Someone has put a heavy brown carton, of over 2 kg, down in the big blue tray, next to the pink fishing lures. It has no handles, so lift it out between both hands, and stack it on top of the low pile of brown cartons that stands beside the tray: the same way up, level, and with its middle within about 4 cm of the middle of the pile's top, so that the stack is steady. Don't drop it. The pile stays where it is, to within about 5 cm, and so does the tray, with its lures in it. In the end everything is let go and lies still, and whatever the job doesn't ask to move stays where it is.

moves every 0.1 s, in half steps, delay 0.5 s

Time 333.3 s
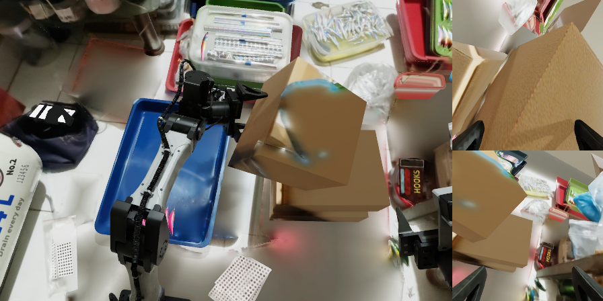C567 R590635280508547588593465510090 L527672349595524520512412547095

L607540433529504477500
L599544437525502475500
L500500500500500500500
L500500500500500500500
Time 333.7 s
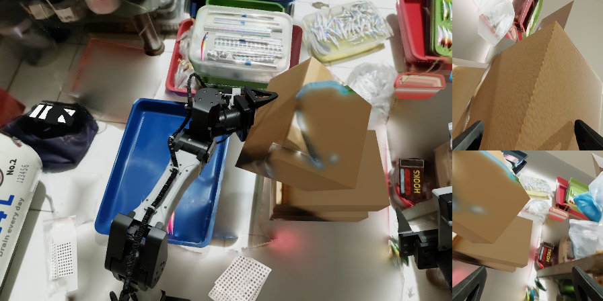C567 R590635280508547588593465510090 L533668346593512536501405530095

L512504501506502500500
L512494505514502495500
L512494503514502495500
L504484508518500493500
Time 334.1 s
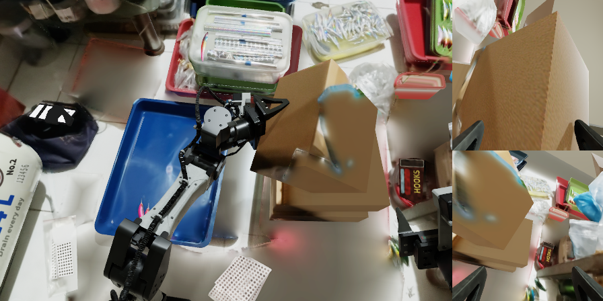C567 R590635280508547588593465510090 L538666341593506537496404526095

L496476510523498489500
L485470513527498485500
L473466515531496482500
L459466518535496478500
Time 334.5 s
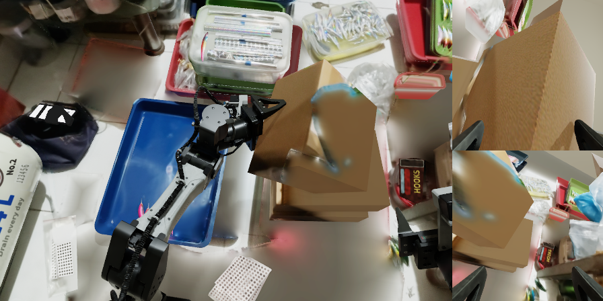C567 R590635280507547588593465511090 L536667342592509538497404529095

L449462521537494476500
L441462523541494474500
L437458523543494474500
L437458523547494474500
L441458523551496471500
L445466525549496474500
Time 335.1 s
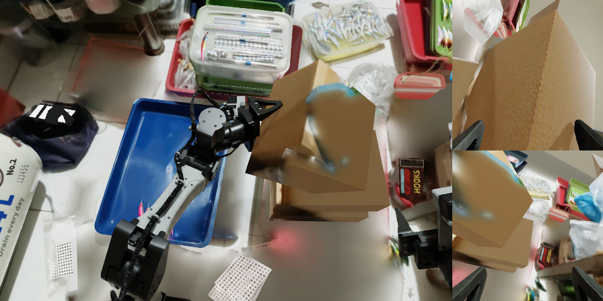C567 R590635280507547588593465511090 L533669342592505538493404527095

L447474525545494476500
L453484522541492480500
L461494520537492484500
L469504518533492488500
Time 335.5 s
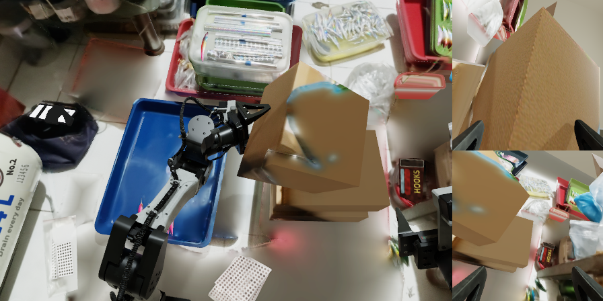C567 R590635280507547588593465511090 L528673343592500539489404527095

L475510517530494491500
L475504517530492493500
L481506515526494495500
L485510515524494495500
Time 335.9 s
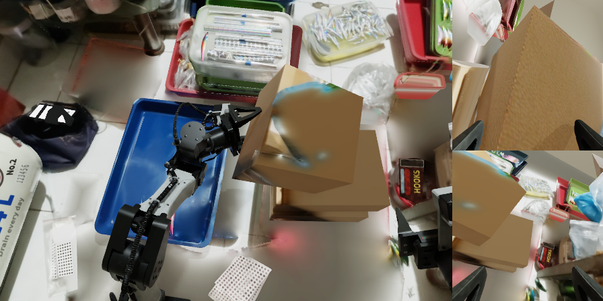C567 R590635280507547588593465511090 L524679344593496538484405528095

L487514515524496495500
L487516515522496497500
L489520513520496497500
L491520510518496497500
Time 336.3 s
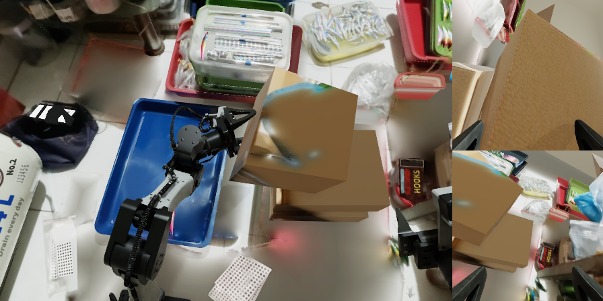C567 R590635280507547588593465511090 L522682345592496538484406529095

L493524510518496499500
L493528510516496499500
L494530510514496499500
L494528510514496499500
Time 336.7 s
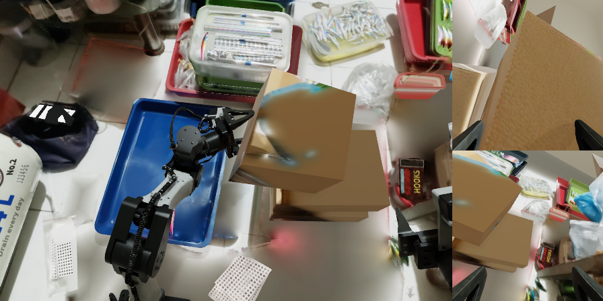C567 R590635280507547588593465511090 L521684345592496539484406530095

L494528510514498499500
L494526510516498499500
L494526510516498499500
L494526510516498499500
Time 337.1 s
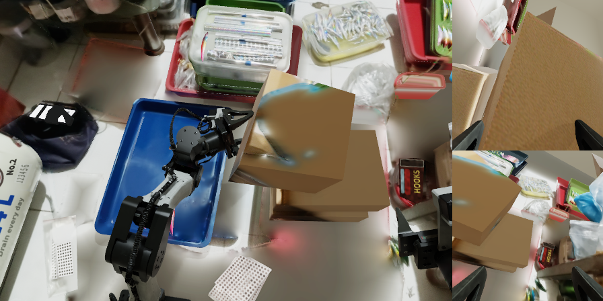C567 R590635280507547588593465511090 L521685345592496539483406530095

L494526510516498499500
L496520506516498499500
L502502498516500499500
L506486492516504499500
L506478490516506499500
L506478490516506497500
L506478490516506497500
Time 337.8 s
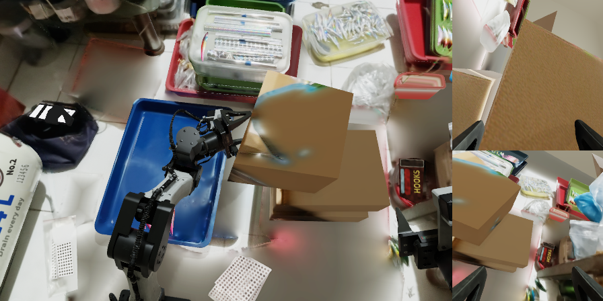C567 R590635280507547588593465511090 L520690348591497542483406530095

L506478490514506499500
L506478490512506499500
L506480490510504500500
L506482490510504500500
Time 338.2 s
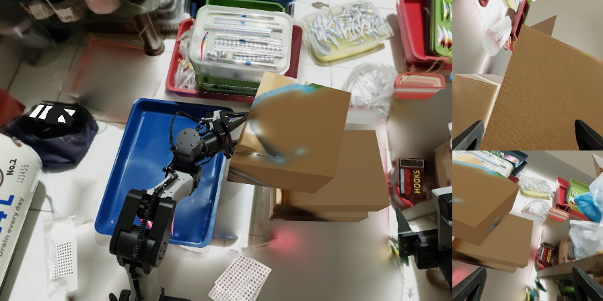C567 R590635280507547588593465511090 L519691348591497542483406529095

L506484490508504500500
L506486492506504500500
L506488492
L504488494
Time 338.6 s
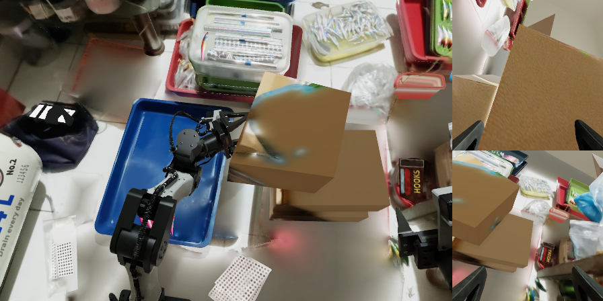C567 R590635280507547588593465511090 L519691348591496542483405527095

L504488494
L504490496
L504490496
L513490487502506502500
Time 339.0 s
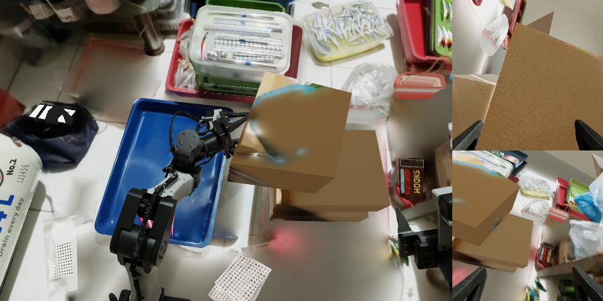C567 R590635280507547588593465511090 L520690348591495541483405526095

L525488477500510504500
L540490464496516508500
L556494451493522512500
L569488447491524516500
L579486444491526516500
L586488448489526515500
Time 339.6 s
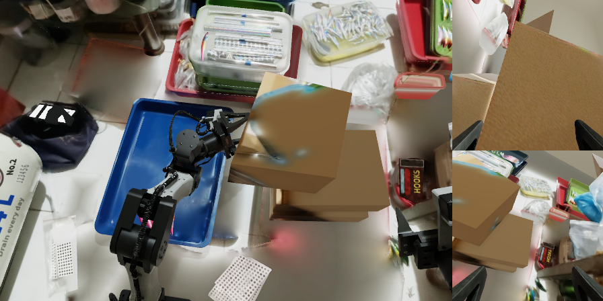C567 R590635280507547588593465511090 L520690347591495540484405525095

L586492452487524513500
L584498456485522513500
L580500460483520511500
L580504464483518511500
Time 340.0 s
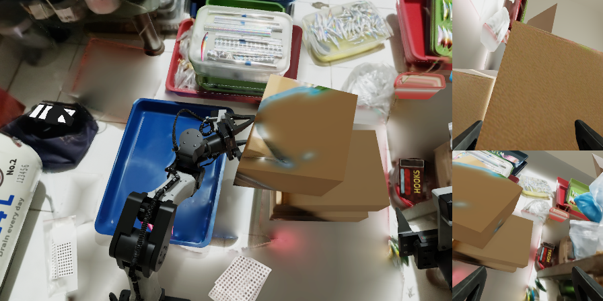C567 R590635280507547588593465511090 L525688343593498536489403523095

L582508466482518509500
L581512470482516509500
L579518476482512507500
L573522484480508507500
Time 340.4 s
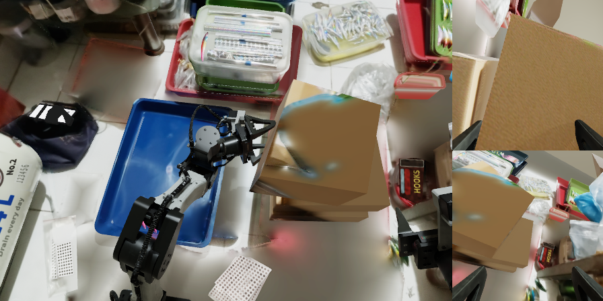C567 R590635280507547588593465511090 L537685338597500525495403522095

L568528495480504507500
L556532505478500507500
L549532512478498507500
L535534518476494507500
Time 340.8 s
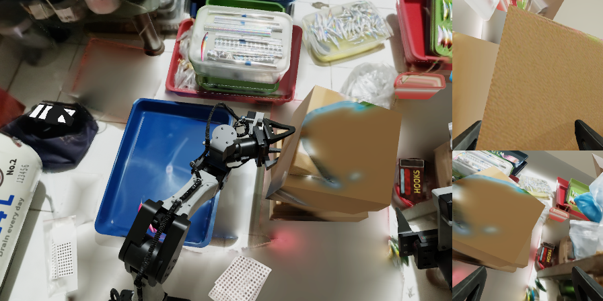C567 R590635280507547588593465511090 L547682331599501515498402520095

L527532521476494507500
L518522533480488505500
L512512545484482503500
L511512552486480501500
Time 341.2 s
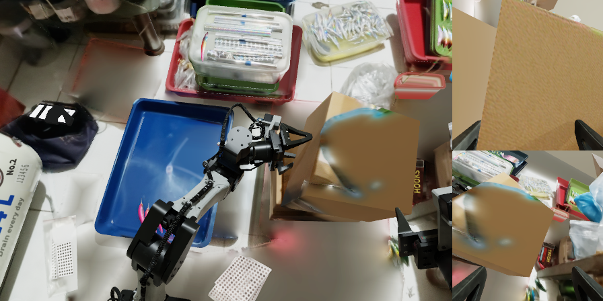C567 R590635280507547588593465511090 L555681327600500509499402518095

L509510556488478499500
L507510560488476499500
L505508562490474496500
L505508564492472496500
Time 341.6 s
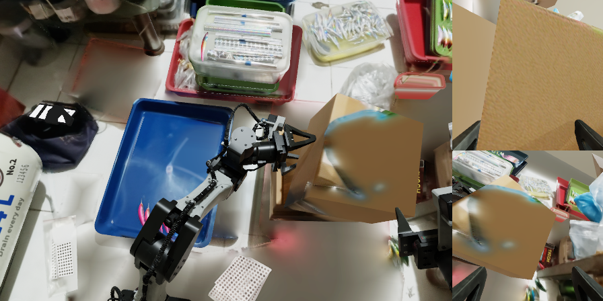C567 R590635280507547588593465511090 L556682327600500507499402517095

L505506566492472496500
L505504564492472496500
L503502560492474496500
L503500558492474498500
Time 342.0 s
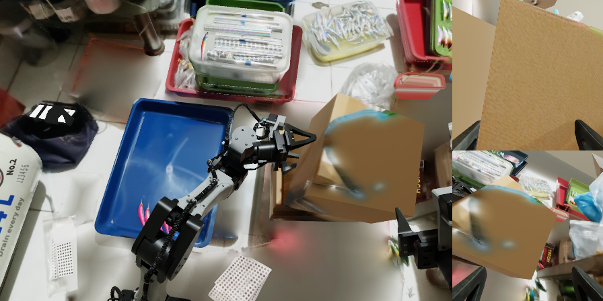C567 R590635280507547588593465511090 L557682328600500508499401517095

L503500558492474498500
L503500558492474498500
L501500554490474498500
L496500546490476498500
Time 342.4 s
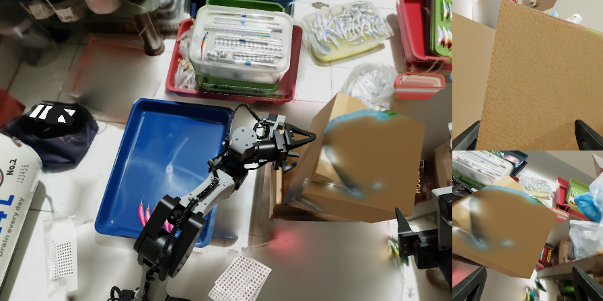C567 R590635280507547588593465511090 L557683329600499509498401517095

L494498538492478498500
L492496534492482498500
L491494530494484498500
L491494524494486498500
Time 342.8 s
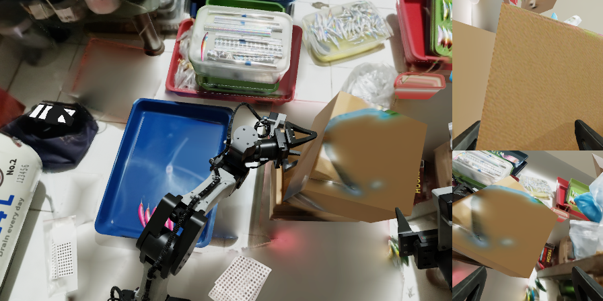C567 R590635280507547588593465511090 L558683331599499510497401516095

L491492520498490498500
L491492516500492498500
L491492512500494498500
L491492512
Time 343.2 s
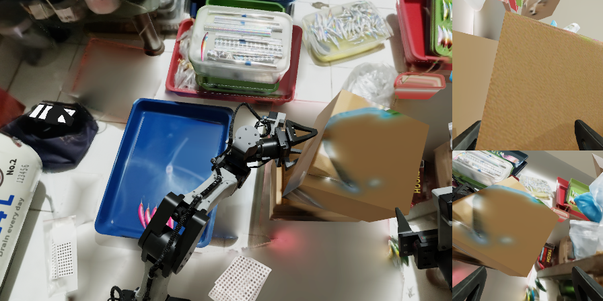C567 R590635280507547588593465511090 L559684333599499514497402519095

L491492510
L492492508
L492492506
L494492504
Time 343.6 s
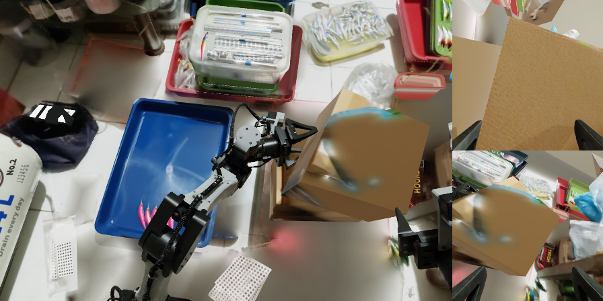C567 R590635280507547588593465511090 L559684334599500517496402521095

L496492502
L498492500
L498492500
L498492500
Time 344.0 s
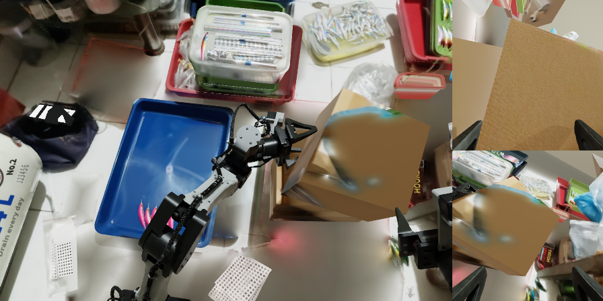C567 R590635280507547588593465511090 L559684334598500518496402521095

L498492500
L498492500
L498492500
L498494500
L498494500
L498494500
L498494500
L507500484502506502500
L516508467500514504500
L516512461504514506500
L514516457506516510500
L506522460511514513500
L504526458511514517500
L498530460511512521500
L492534462511512525500
L480544469507510530500
L471552475504510534500
L463564472496512536500
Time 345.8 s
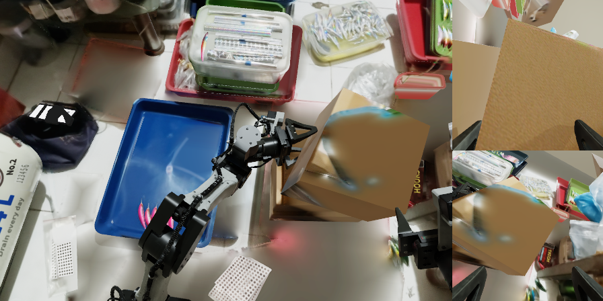C567 R590635280507547588593465511090 L559684334598500518497402518095

L456574468488516537500
L444574471480518531500
L433578473473518525500
L419584478469510526500
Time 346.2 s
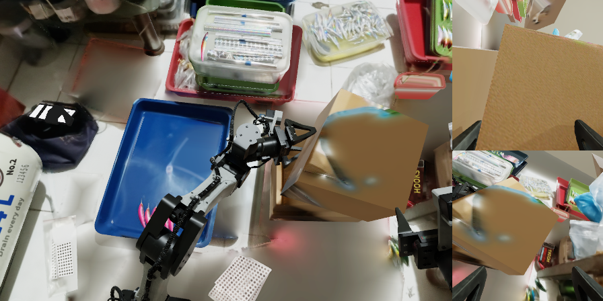C567 R590635280507547588593465511090 L557686335598506520504401512095

L448634465458510532500
L474670459448512535500
L494690452440514535500
L498694450438514535500
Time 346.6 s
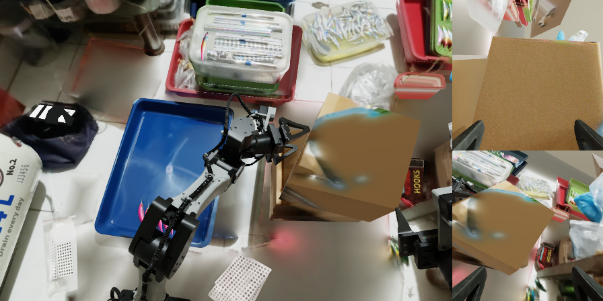C567 R590635280507547588593465511090 L549679338597507522507400502095

L498694450438514535500
L498694452438514535500
L496686456440512535500
L494668464444508533500
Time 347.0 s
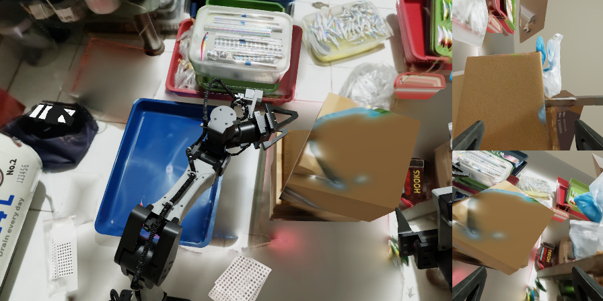C567 R590635280507547588593465511090 L543671340597504524505400493095

L493642472447504529500
L465606490457494524500
L450564500469490518500
L430534511483484519500
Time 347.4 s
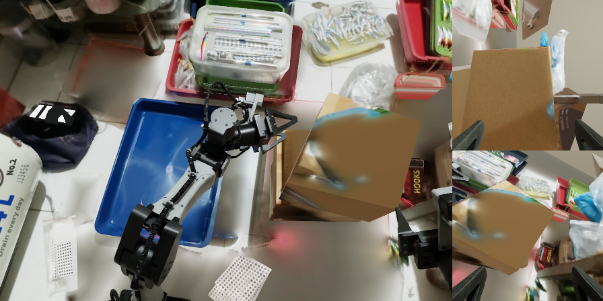C567 R590635280507547588593465511090 L543677338598508520509400497095

L407526523491476524500
L397526525491472528500
L397518523500472534492
L403506517508474538492
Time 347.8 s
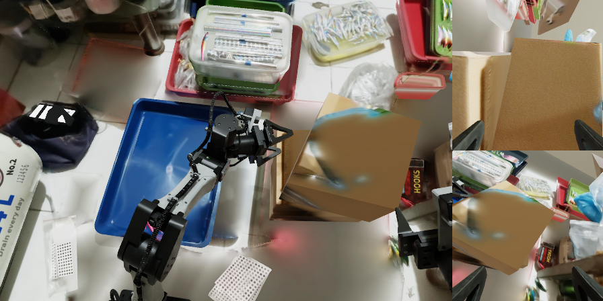C567 R590635280507547588593465511090 L542691335597518517516402509094

L424502506506480534500
L420508506506480538486
L412516508506480544486
L402520511507482552475
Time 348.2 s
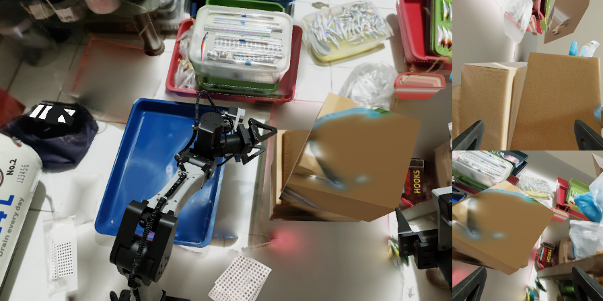C567 R590635280507547588593465511090 L529695341593525527524403509091

L397514513509484556482
L398508511509490558472
L402506507509494560480
L404514501503498562469
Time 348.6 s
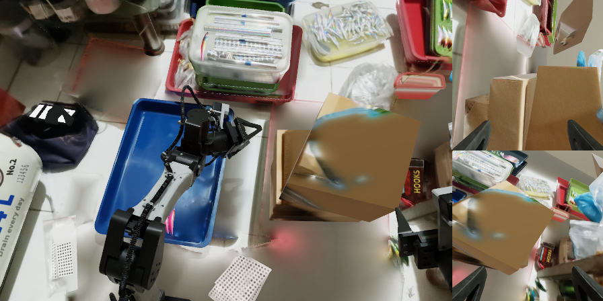C567 R590635280507547588593465511090 L519696344586535537537407502073

L410522494499500558479
L425524488492500548490
L437538483484498541485
L445544481480498533485
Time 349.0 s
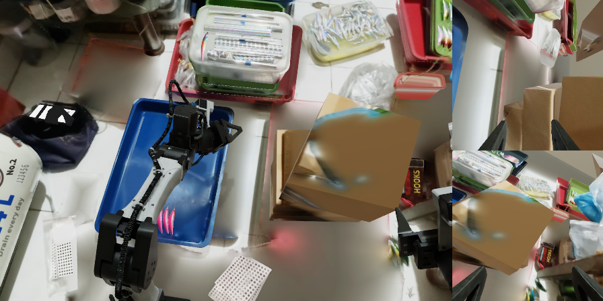C567 R590635280507547588593465511090 L506700349573551545558419497037

L451548482477498529500
L453546482477496525500
L457536482479496521500
L465524482481496517500
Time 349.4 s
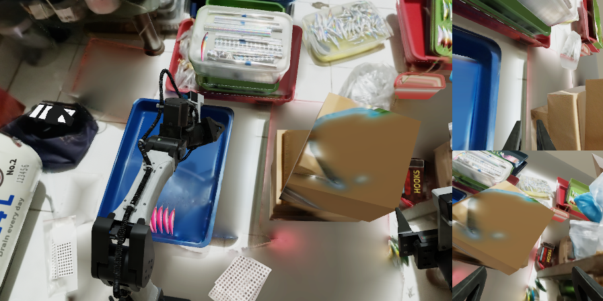C567 R590635280507547588593465511090 L497700352562562548574434491005

L469522482481494513500
L473524481481494511500
L473528481478492509500
L473530479478492509500
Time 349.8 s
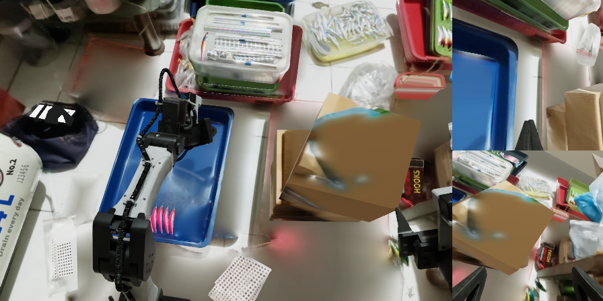C567 R590635280507547588593465511090 L493706352556569545580441491000

L475524479478492509500
L477518479480494509500
L477516479480494507500
L479512479480494507500
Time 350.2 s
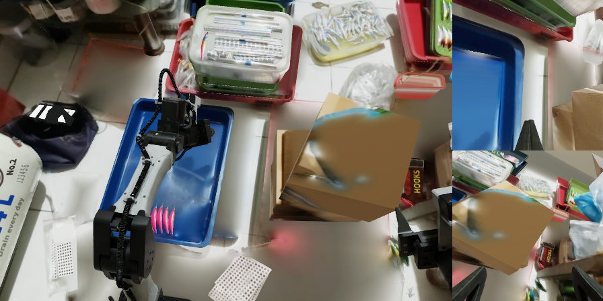C567 R590635280507547588593465511090 L492707352555571545582443491000

L479510479482492507500
L479508479482492507500
L481510479482494507500
L485510479484494505500
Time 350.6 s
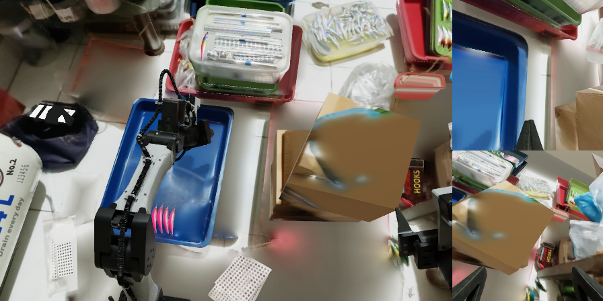C567 R590635280507547588593465511090 L491709352554572544582443492000

L491512478486496503500
L495514478488498501500
L499510484490498500500
L500506490494498500500
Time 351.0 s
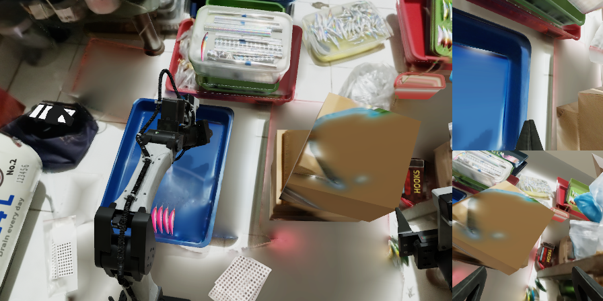C567 R590635280507547588593465511090 L490709352552574543583445494000

L500502494
hold
hold
hold
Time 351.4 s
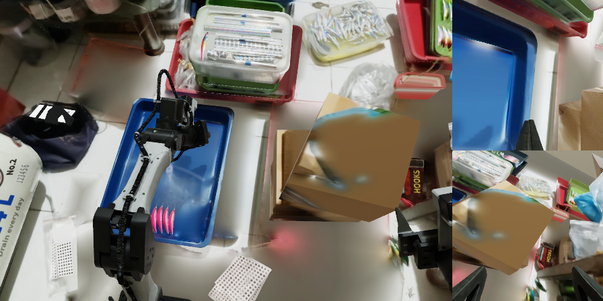C567 R590635280507547588593465511090 L488710351550576540584446497000

L502508498
L500518498498500500500
L504542496
L506564494
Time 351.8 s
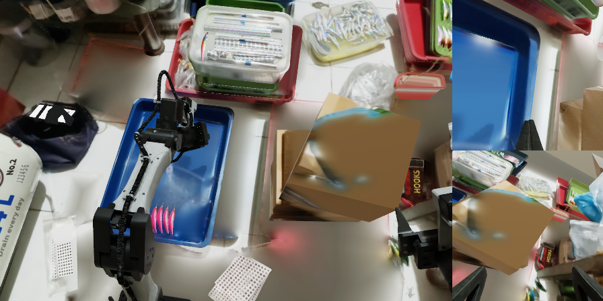C567 R590635280507547588593465511090 L488710350550577539584446499000

L514584493504498500500
L520588499508498500500
L529584511510500500500
L537578518510502500500
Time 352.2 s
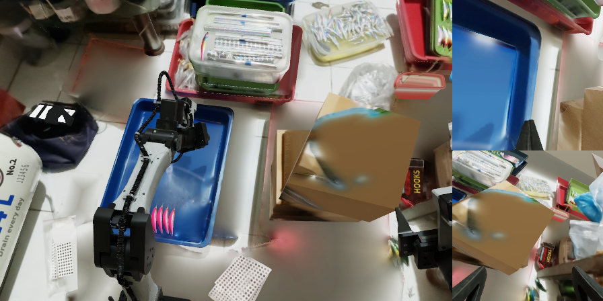C567 R590635280507547588593465511090 L488712349550578539584446500000

L541564518508504500500
L537554516506506500500
L537534516506506500500
L541522518506508500500
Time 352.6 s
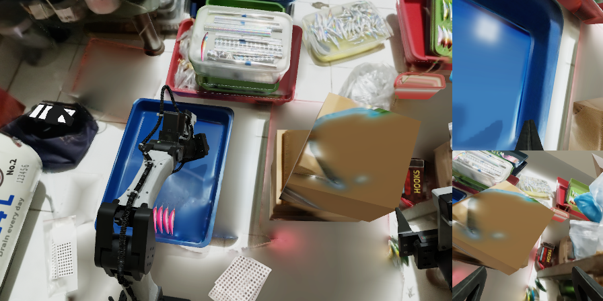C567 R590635280507547588593465511090 L488725346548579538585447504000

L547510520506510500500
L551500524508510498500
L551494528508510498500
L551496526506510498500
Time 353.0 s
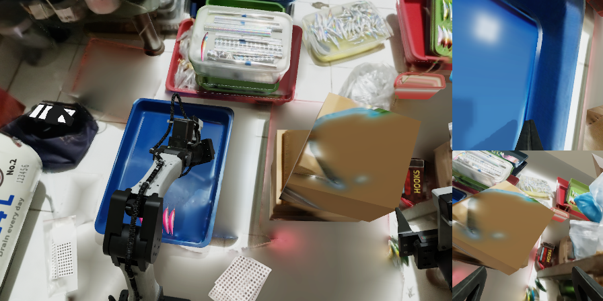C567 R590635280507547588593465511090 L492734347549579537585447502000

L553500523504510500500
L553504515502512500500
L550508508500510500500
L550510504498512500500
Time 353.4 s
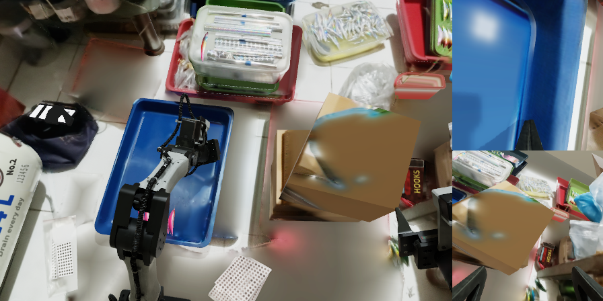C567 R590635280507547588593465511090 L497736349550579535585447499000

L544512500498510500500
L536512498496508500500
L522508491496506498500
L511502489
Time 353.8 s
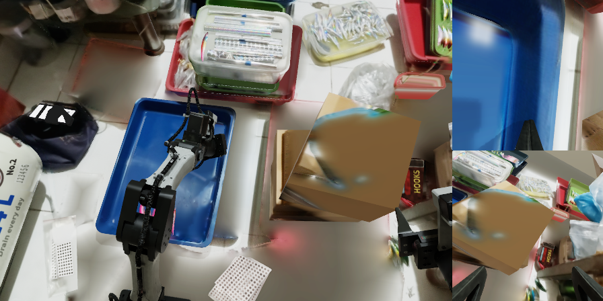C567 R590635280507547588593465511090 L502734353551578537585447494000

L499482484500502498500
L489460479504500498500
L468428468508498500500
L456396462514498501500
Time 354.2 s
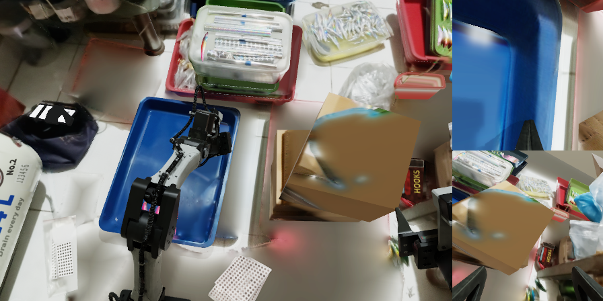C567 R590635280507547588593465511090 L505734354552578536585447493000

L438372465520496507500
L428372465521496513500
L424390456517498521514
L421406448513500527506
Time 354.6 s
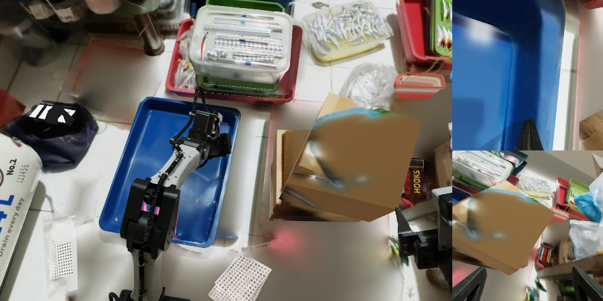C567 R590635280507547588593465511090 L504734350551579534585448494000

L419418442510500532521
L417418440510502534517
L417414440512500535540
L419406442514500533540
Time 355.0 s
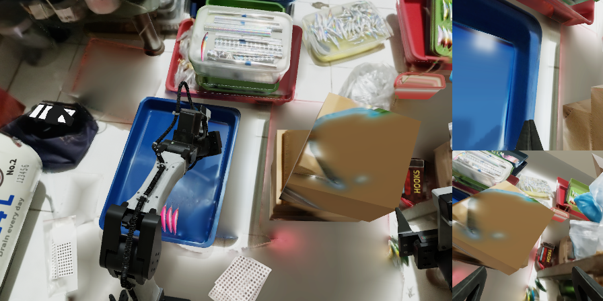C567 R590635280507547588593465511090 L494712347547576545586450493004

L428404452517500527540
L436400461521500523535
L457418474521500515523
L473434483519502511509
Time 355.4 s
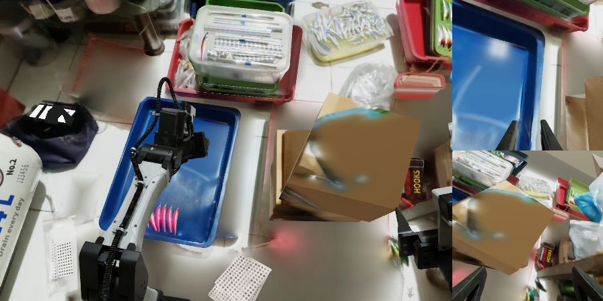C567 R590635280507547588593465511090 L483699339536579549592462493039

L488454493512502507500
L492466498510504506500
L494468502510504506500
L494470502510504506500
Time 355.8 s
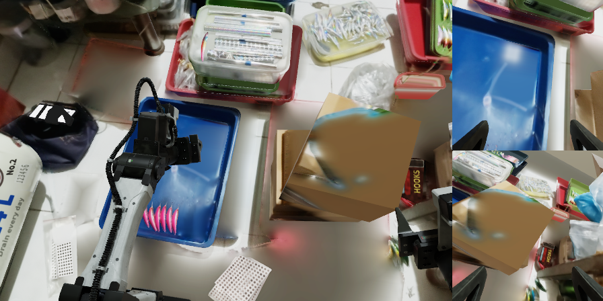C567 R590635280507547588593465511090 L473687332527579556596472494093

L496470504510504504500
L496470504512502503500
L496474504510502504500
L498480502508502502500
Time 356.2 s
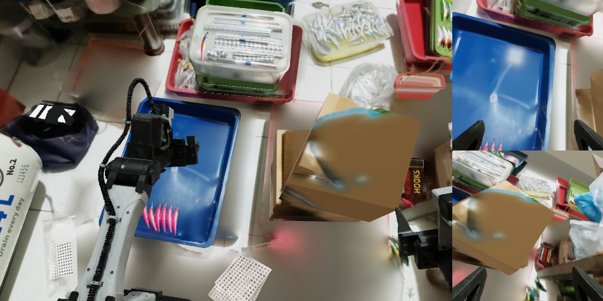C567 R590635280507547588593465511090 L472685331526579556596473494094

L498486504506502502500
L500492502
L500496502
hold
